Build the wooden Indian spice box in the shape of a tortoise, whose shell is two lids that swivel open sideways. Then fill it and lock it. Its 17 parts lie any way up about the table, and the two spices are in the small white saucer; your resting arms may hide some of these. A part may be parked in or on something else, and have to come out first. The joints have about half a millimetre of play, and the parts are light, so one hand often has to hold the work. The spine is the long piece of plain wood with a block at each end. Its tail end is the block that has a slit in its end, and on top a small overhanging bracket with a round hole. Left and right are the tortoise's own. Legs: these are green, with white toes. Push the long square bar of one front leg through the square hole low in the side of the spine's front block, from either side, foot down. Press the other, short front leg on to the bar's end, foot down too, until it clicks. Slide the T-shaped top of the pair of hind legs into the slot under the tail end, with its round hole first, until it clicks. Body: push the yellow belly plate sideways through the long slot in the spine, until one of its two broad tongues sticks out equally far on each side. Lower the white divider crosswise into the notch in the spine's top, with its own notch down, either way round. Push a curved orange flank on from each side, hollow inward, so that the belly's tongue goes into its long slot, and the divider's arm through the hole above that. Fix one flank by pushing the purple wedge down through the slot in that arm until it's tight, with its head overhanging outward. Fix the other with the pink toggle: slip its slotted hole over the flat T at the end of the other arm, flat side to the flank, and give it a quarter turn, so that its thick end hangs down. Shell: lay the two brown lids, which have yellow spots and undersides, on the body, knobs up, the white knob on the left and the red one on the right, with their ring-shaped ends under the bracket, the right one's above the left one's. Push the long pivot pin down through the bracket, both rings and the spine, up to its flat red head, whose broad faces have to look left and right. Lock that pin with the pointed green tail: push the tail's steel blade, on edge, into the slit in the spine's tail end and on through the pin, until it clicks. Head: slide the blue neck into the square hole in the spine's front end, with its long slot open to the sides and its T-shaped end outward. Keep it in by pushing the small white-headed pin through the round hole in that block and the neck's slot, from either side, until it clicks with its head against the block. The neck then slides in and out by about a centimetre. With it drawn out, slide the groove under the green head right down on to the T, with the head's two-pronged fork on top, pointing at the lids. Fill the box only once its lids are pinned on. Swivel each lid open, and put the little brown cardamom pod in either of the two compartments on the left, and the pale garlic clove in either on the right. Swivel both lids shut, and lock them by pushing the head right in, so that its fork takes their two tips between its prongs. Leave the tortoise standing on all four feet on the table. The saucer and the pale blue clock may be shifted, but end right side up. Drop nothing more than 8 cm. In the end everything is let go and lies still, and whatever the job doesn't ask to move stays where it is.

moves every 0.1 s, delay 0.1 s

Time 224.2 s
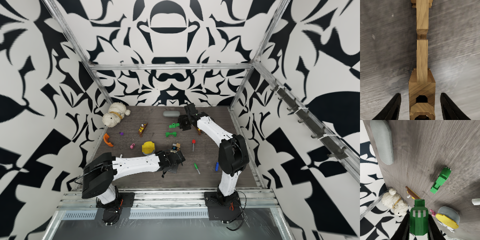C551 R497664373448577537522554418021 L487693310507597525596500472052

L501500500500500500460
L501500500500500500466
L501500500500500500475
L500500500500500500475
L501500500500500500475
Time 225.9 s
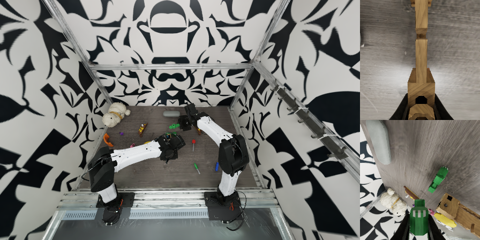C551 R499665370448579532523549416022 L484680325499597523598497517026

R523469469494492502490 L483480517502481504490
R515476466492489503490 L483480517502481504490
R509488464489486504490 L482479519501480504490
R506498461485484505490 L484479521502481504490
R506503461483484506490 L485480519502483504490
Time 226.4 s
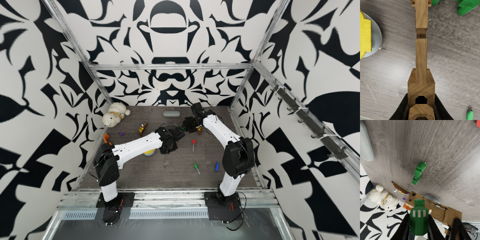C551 R506662361445582517530539413022 L481675332494598521593498537026

R503507462481485508490 L486486509502489504490
R500511463480485509490 L488490502502493504490
R498511463479486511490 L490492500502496504490
R497508463479488513490 L491493501502497504490
R494505464478490515490 L492492501503497503490
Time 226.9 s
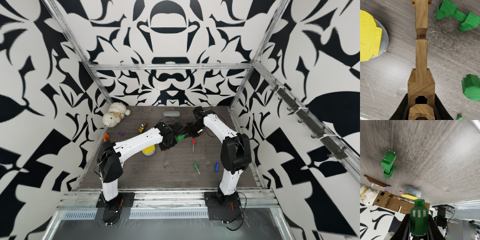C551 R506669348438577488542520412022 L480673335491598520589499546026

R492505464478491516490 L493492502503497503490
R485508461477493516490 L494492502503498502490
R478510459476495516490 L497493502
R481504468482497513490 L498495501
R478502472487498511490 L500495501
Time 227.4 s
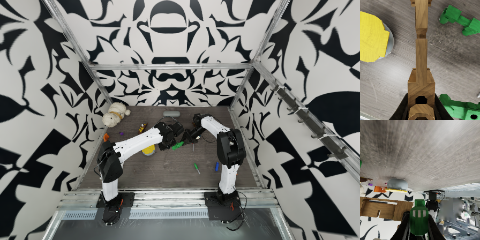C551 R502676337429562466547505412022 L478672336487597522588501548026

R477501478491499509490 L500496500
R478503480492500508490 L501496500
R479501483493501507490 L501497500
R484498488493502506490 L501497500
R486496493494502505490 L501497500
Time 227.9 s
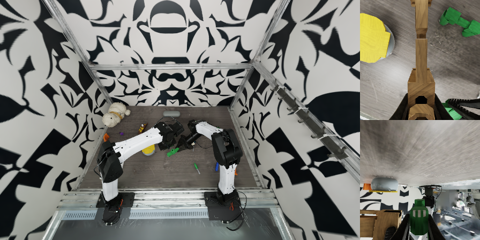C551 R495681330427556461549503413022 L478671336487597522588501548026

R487494496494501504490 L501497500
R488495496494501504490 L501497500
R489496496493501503490 L501497500
R490496497494501503490 L501498499
R490495497494501503490
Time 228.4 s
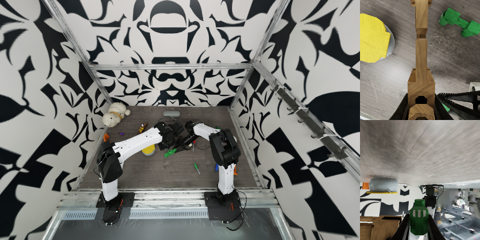C551 R491682330426554461549503413022 L478671336488597522588500548026

R491494498494501503490
R493493497494501503490
R495492498494501503490
R496491498495500503490
R497491497495500503490
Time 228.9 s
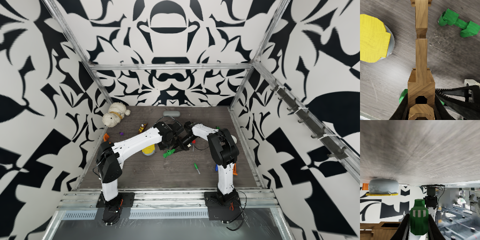C551 R489683330425553460548503412022 L478670336488597523588499548026

R497491497495500503490
R498490496495500503490
R498492496496500502490
R500494496497500501490
R500497497
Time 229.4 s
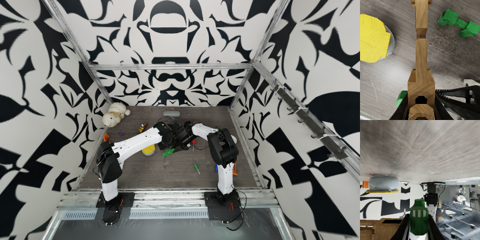C551 R488681330424550459548501412022 L478670336488597523588499548026

R500498499
hold
hold
hold
hold
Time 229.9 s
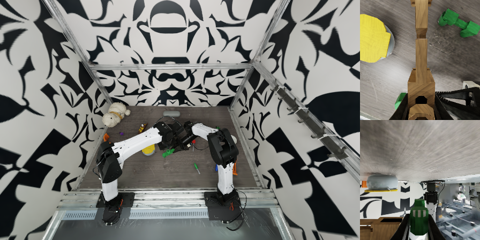C551 R488680330424550458548500412022 L478671336488597522588500548026

R500499502
R500497504
R499496507501500499490
R500497508501501498490
R501500505
R502503502
R503504501
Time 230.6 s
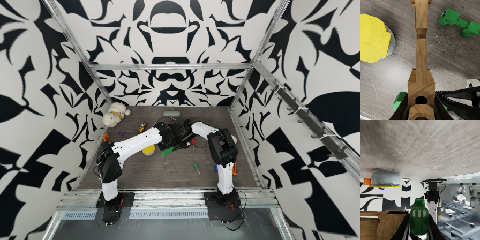C551 R487678332423550459548502412022 L478671336488597522588500548026

R503504501
R503505501
R503504502
R502504502
R502504501
R501503501
R501502501
hold
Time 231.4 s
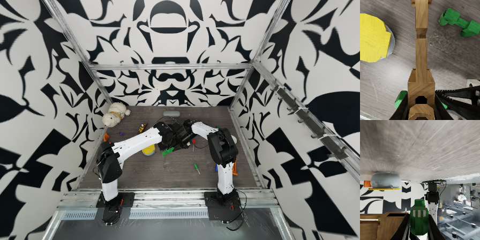C551 R488679332424551459548500412022 L478671336488597522588500548026

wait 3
R499500501
R498500502
R497500503
R497500504
R497499505
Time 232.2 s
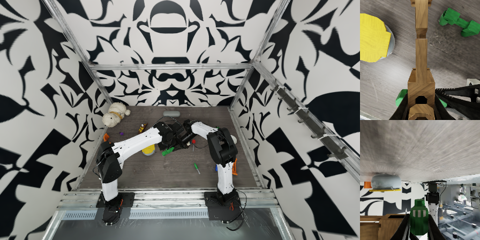C551 R488679332425551459548500412022 L478671336488597522588500548026

R497499505500500501490
R496499505
R497499503
R497499502
R498499501
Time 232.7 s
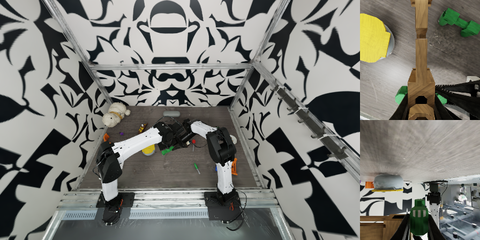C551 R487679334424551459547500412022 L478671336488597522588500548026

R498499501
R498499501
R498499501
R498499501
R498499501
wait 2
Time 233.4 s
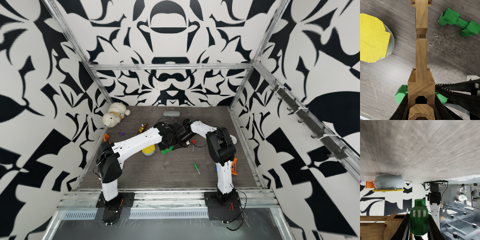C551 R487679334424551459547500412022 L478671336488597522588499548026

hold
R497499503
R495499507
R494499510
R494499511
R497499507
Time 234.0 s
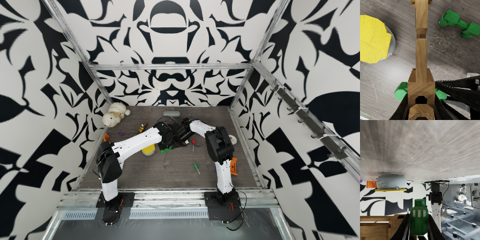C551 R485679337424551459548500412022 L477671336488597522587500549026

R497499506
R498499506
R497499507
R497499507
R497499507
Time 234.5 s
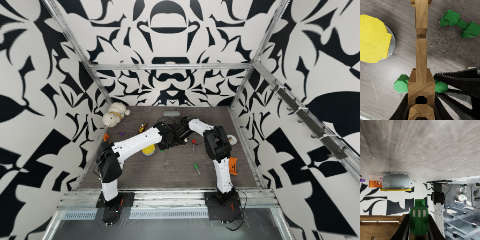C551 R483679340424550459548501412022 L477671336488597522587500549026

R498499506
R498499505
R499499504
R500499504 L502500499
R500499504 L502500499
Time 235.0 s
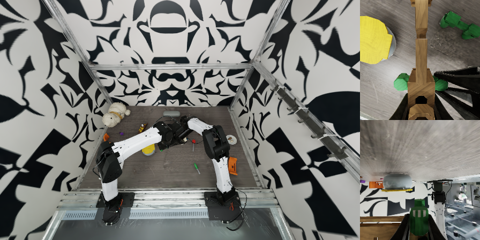C551 R483679340425550458548498412022 L477671336487597523587500549026

R500499504 L502500499
R500499504 L502500499
R500499504 L502500499
R500499504
R500499503
R499499502
R499500501
hold
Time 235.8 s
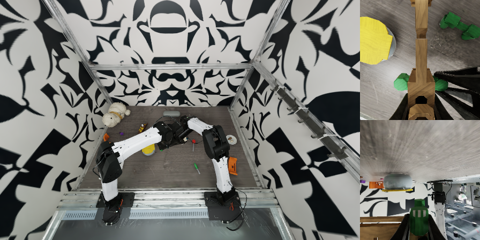C551 R482679340425551458548499412022 L477671337487596523587500549026

hold
R502500498
R505500496
R505500496
R504500495
R504500496
R504500496
R504500496501500500522
R504499497502500500522
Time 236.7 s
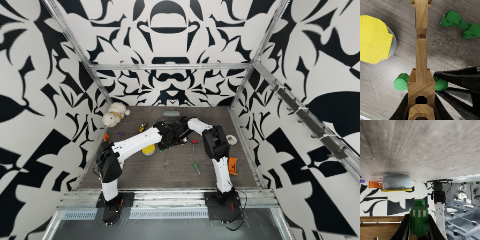C551 R483680340424549457548498412023 L477671336488597521587500549026

R503498499502500500519 L500499502
R503496497 L495499506502499502490
R502495498 L494499507502498502490
R502496498 L494500506502498502490
R511492502 L494501505501499502490
